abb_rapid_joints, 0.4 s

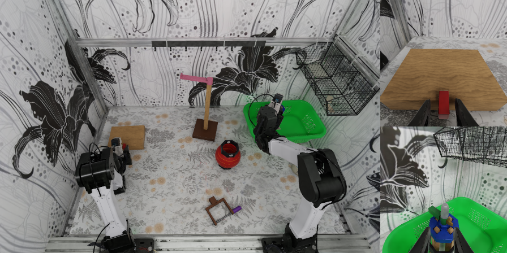R joints 12 105 65 33 48 5, 513 -317 245, 82 -57 -7, -57 -82 0, 31. L joints 16 119 30 72 13 2, 430 396 47, 96 5 -28, 5 -100 -1, 30. Camera -143 68 919, 63 0 -78, -1 -100 0
T_ROB_R: MoveAbsJ [12.1,104.6,64.6,32.9,47.5,5.2], vmax, fine, tool0;
T_ROB_R: g_MoveTo 31.5;
T_ROB_L: MoveAbsJ [15.8,119.3,29.7,72.4,12.5,2.4], vmax, fine, tool0;
T_ROB_L: g_MoveTo 30.0;

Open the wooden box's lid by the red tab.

T_ROB_R: g_MoveTo 32.1;
T_ROB_L: MoveAbsJ [15.8,119.1,29.8,72.1,12.5,2.4], vmax, fine, tool0;
T_ROB_L: g_MoveTo 22.6;
